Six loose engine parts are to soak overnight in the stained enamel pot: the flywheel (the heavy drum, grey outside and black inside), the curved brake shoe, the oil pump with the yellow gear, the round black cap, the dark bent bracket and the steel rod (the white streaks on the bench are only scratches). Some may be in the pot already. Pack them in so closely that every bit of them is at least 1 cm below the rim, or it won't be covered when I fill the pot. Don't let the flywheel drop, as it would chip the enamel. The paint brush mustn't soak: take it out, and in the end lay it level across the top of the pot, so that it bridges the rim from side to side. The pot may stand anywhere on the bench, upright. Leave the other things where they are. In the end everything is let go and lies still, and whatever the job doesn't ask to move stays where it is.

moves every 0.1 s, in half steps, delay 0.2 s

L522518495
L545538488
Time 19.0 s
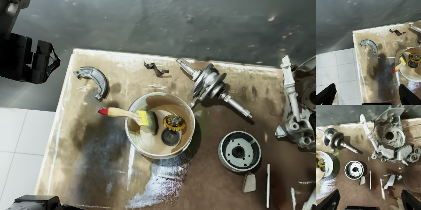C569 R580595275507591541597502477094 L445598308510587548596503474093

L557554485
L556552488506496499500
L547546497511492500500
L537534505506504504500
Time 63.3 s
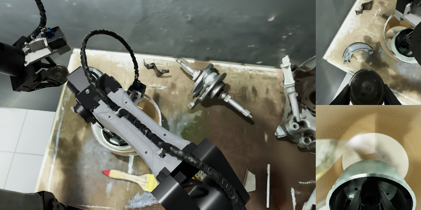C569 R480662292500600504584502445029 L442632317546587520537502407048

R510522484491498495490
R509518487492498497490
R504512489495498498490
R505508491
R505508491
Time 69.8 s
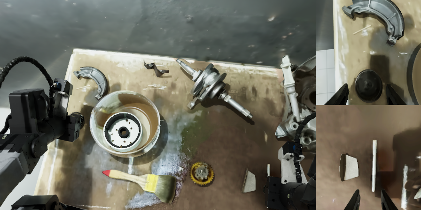C569 R575660252499599510598503479034 L442664303509583555598503481052

R512490521513500494500 L518444486477466484500
R510490517509502496500 L516446493481468487500
R508492512507502497500 L528448509485464485500
R502496505 L538462516482460484500
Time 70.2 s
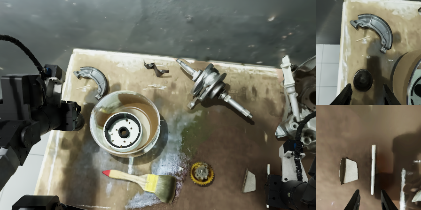C569 R576659254500599514598502480034 L445653304509584553600494492047

R502496504 L535474515481466487500
L540480526485460485500
L547488531485456485500
L544492529488462488500
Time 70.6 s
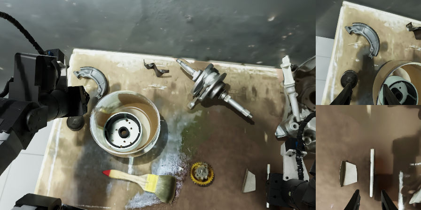C569 R576658255502599516598502480034 L452646308509587549599486506047

L546496534490460487500
L547496540490456487500
L541496538491462489500
L547500542491460489500
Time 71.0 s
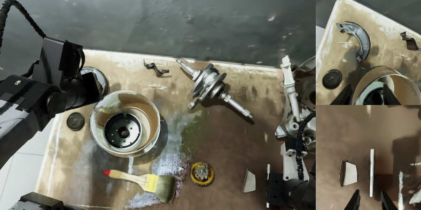C569 R576658255502599516598502480034 L462645313508589545595479523047

L549504541490458487500
L546504539493464490500
L548510538491462489500
L549510541491458489500
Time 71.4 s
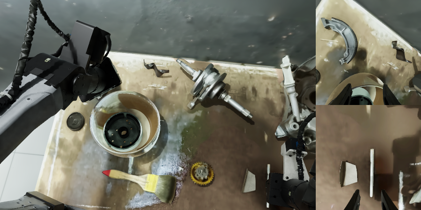C569 R576658255502599516598502480034 L472646320508590542588474540047

L545508541493464490500
L548514538491462489500
L548518538491460489500
L545514537491464491500
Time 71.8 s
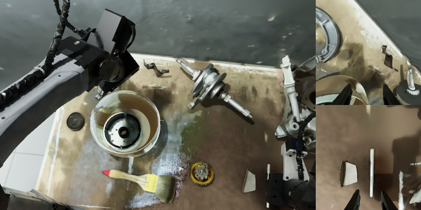C569 R576658255502599516598502480034 L481648326508591540578469554047

L546520534490464492500
L540522530490464492500
L538522531490466492500
L523520518490474498500
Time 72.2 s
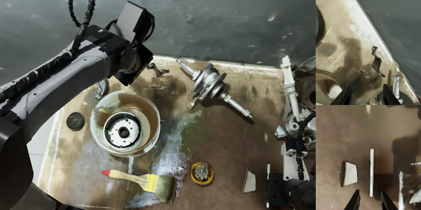C569 R576658255502599516598502480034 L491650333509592538566465567047

L516522512491478500500
L512522508491480500500
L513524509491482500500
L510524508492484501500
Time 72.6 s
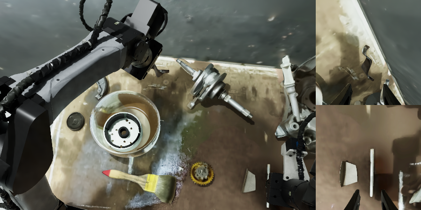C569 R576658255502599516598502480034 L496652337510592537555464576047

L510522507492488501500
L508520503493488503500
L508520503493490503500
L508520503493490503500
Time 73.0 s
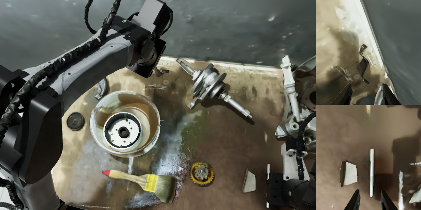C569 R576658255502599516598502480034 L499654339510593536548464580047

L505520502493492503500
L502518499494494505500
L498514496494496505500
L498512496494498507500
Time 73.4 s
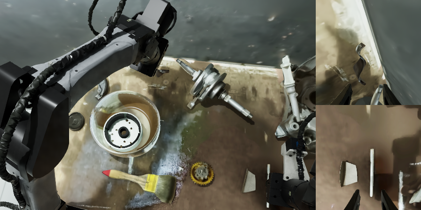C569 R576658255502599516598502480034 L501656340510593536544464582047

L498512496494498507500
L498512495494500507500
L495514494494500507500
L493512494494500507500
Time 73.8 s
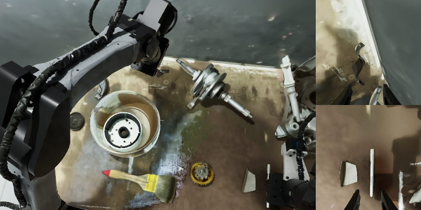C569 R576658255502599516598502480034 L502656341510593536543463583047

L494508496496500506500
L497502499
hold
hold
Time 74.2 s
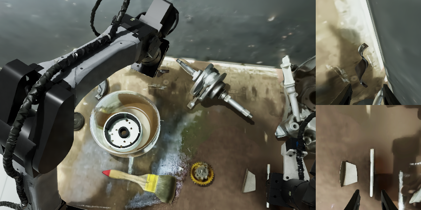C569 R576658255502599516598502480034 L501657340508594533543467584047

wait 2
L507518497502508499500
L516536493502514499500
L516558497500514500500
L513574501500512500500
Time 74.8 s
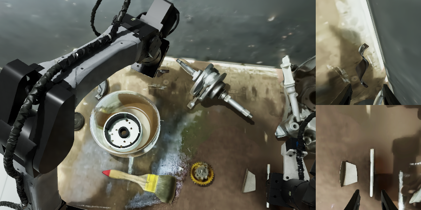C569 R576658255502599516598502480034 L501658340507594533544467583047

L510568507499508498500
L508556507501506497500
L508530507502504495500
L506516504502504495500
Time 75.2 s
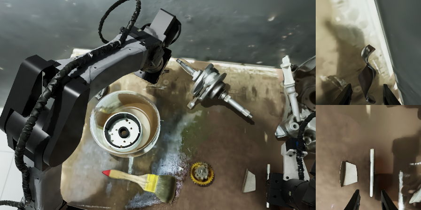C569 R576658255502599516598502480034 L502667340507594532548469582047

L503510501
L501510497
L500512496498504496460
L499512494497504497460
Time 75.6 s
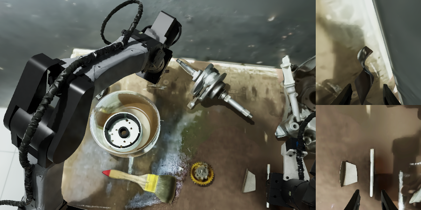C569 R576658255502599516598502480034 L503669341508594534548467581047

L501510493497504497474
L499512487494502501495
L497512488
L497512488
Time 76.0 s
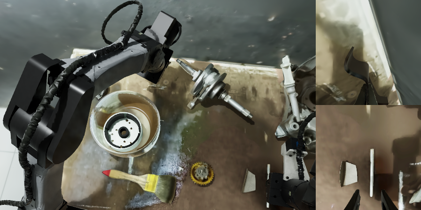C569 R576658255502599516598502480034 L504669342510593535549465580004

L495512489
L495512489
L495512489
L495512489
L495512489
L487484480496502502498
L480458470495506504498
L473448464494520511498
L470438463497532517498
L472430471500542520498
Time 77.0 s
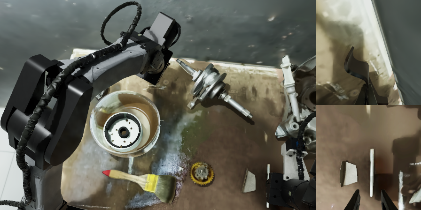C569 R576658255502599516598502480034 L503669339510594533551467579004

L471424476505548520498
L471422480507550521498
L469422481507552521498
L468424482508552523498
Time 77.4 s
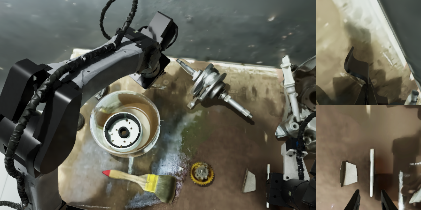C569 R576658255502599516598502480034 L499665333506596526569477569004

L465428481508552523498
L462430480509552525498
L460430479509552525498
L458432479510552526498
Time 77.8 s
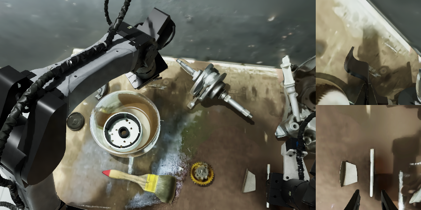C569 R576658255502599516598502480034 L495659328503597524587486548004

L458434479510552526498
L457436478510552526498
L457436478510552528498
L459436477510552526498
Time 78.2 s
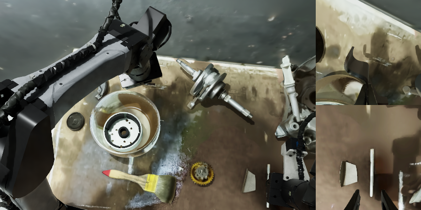C569 R576658255502599516598502480034 L490654323499597523597496523004

L459438477509554525498
L458440475506554524498
L459442472504554523498
L460444474504554523498
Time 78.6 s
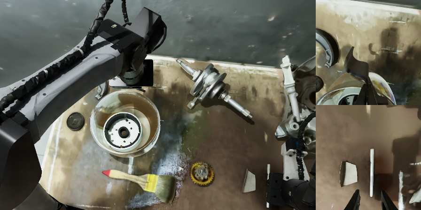C569 R576658255502599516598502480034 L485650319494597522600507496004

L459446472502554523498
L456448470502554523498
L456450470502554523498
L456450470501554522498
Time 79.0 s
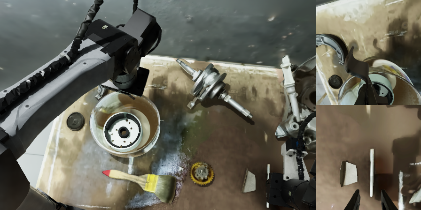C569 R576658255502599516598502480034 L480646314491597521594515469004

L456452471501554522498
L456456471501554522498
L454460470499552522498
L465464481503538516498
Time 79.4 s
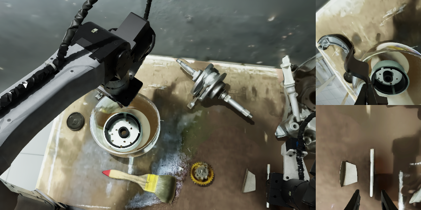C569 R576658255502599516598502480034 L475643309488597519580521444004

L467470484505534515498
L469474485504532514498
L469476485506532513498
L477474493509524509498
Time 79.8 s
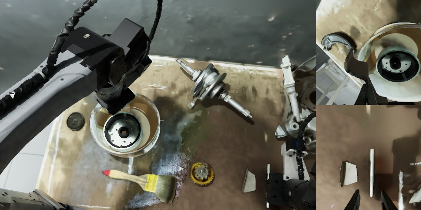C569 R576658255502599516598502480034 L471642305484597518564524427004

L481478497508520507498
L487482501508518507498
L487486501508520507498
L488488503508520507498
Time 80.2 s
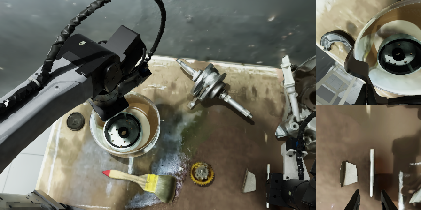C569 R576658255502599516598502480034 L468642302482597518553525419004

L489488505510520507498
L493480510512514503498
L496476511513508501498
L499470513514504498498
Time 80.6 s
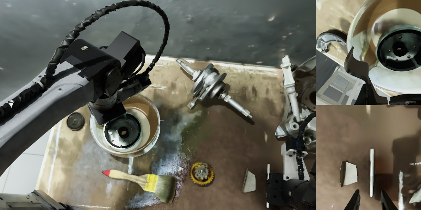C569 R576658255502599516598502480034 L466645301479596516544524413004

L499470513514502498498
L499472512514500498498
L499470512514500498498
L500474509513500499498
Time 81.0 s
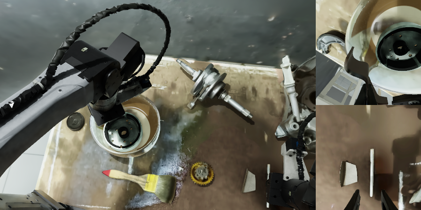C569 R576658255502599516598502480034 L465645301479596517541524412004

L501484508508500499498
L502492505
L502496505
L502496505
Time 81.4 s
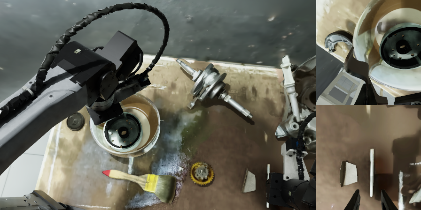C569 R576658255502599516598502480034 L465642302479595522541529413004

L502498505
L504498505
L503498503
hold
hold
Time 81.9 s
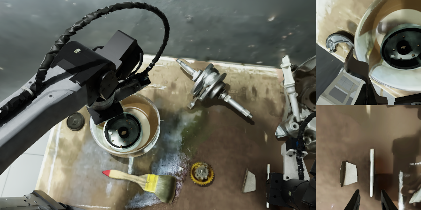C569 R576658255502599516598502480034 L465642303480595523541529414004

hold
hold
R503522503 L499528503499508503498
R507544506 L500552504498516505498
R507560506 L497574503499520507498
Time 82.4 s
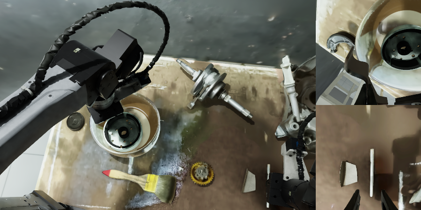C569 R576658255502599516598502480034 L466641303480595523541530414004

R506566504 L494584501497520508498
R508554507 L497582503499516507498
R509546509 L499576507500510504498
R506530508 L499566507501506502498
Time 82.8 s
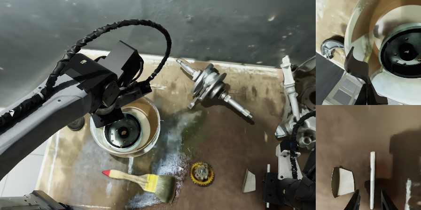C569 R577666256500599514598503479034 L465650303480595524534530411004

R503518503 L499556503
R502508499 L498540501
R499508494 L497528499
R496510491498502501467 L494520496
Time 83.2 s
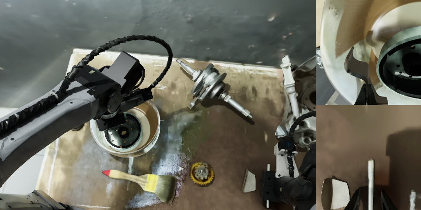C569 R578670258502599516598502479034 L466658304480595526531531410004

R496510491498502501467 L492520493495500504498
R497508493498502501488 L491520489494500505498
R497508493498500501495 L491518489494500505498
R497508493498500501495 L492510493
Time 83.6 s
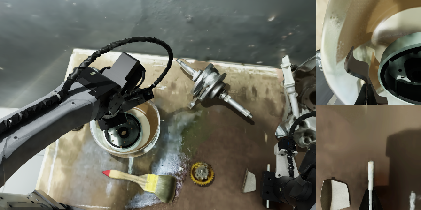C569 R578670258502599517598502479007 L466659305481594527531532410004

R497508493498500501495 L497504497
R497508493 L497500499500500500514
R497508493 L499500498500500500512
R497506493 L499500498500500500509
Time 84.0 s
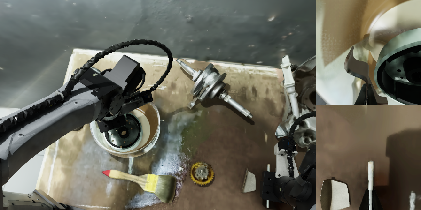C569 R578670258502599517598502479007 L465661304480595525530530410004

R497508493
R497508493
R497508493
R497506493
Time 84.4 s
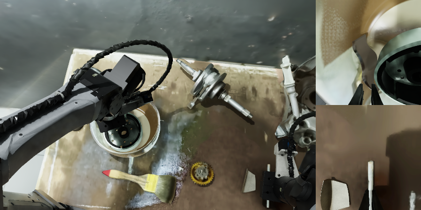C569 R578670258502599517598502479007 L465661304479595525530530410014

R497506493
R495478494 L502470499
R493448494 L505440498
R469416509499488498495 L490402498501492488500
R450394529502476495495 L474372501503482477500
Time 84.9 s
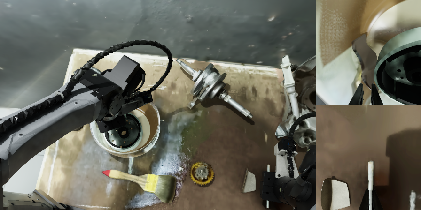C569 R578670257502599516598502479007 L465661304479595524530530409014

R426414535500472496495 L450388496500478471540
R419444525495478498495 L432418491496478471540
R421464520491484500495 L429448484491482471540
R451474513493494499495 L459468486490492478527
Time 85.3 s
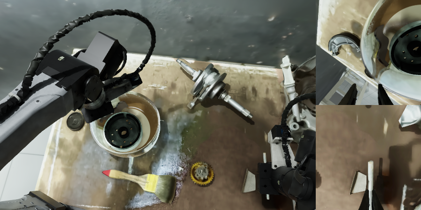C569 R570656264502598521600499494007 L459644306485595527542531415043

R453474523497494497495 L464468492496494476517
R446476531500492496495 L458464499498494472500
R428474541500484496495 L441456505501488469500
R449476534503490497495 L461460506504494474500
